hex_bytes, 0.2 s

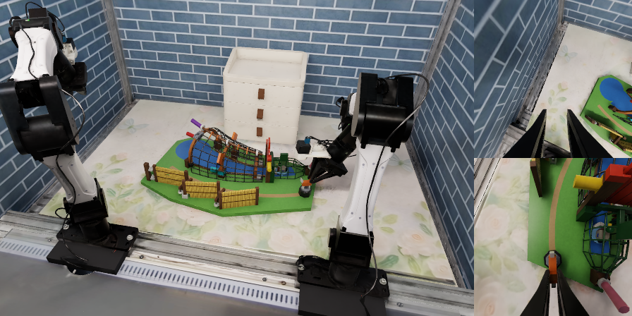R 221 628 711, -53 85 -6, -11 0 99, 10. L -444 416 832, -8 82 56, 99 -1 15, 31. Camera 704, 0 62 79, 100 0 0

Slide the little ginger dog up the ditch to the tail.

7ED8057FA7FB7EC7FFC48800800800800800800A98
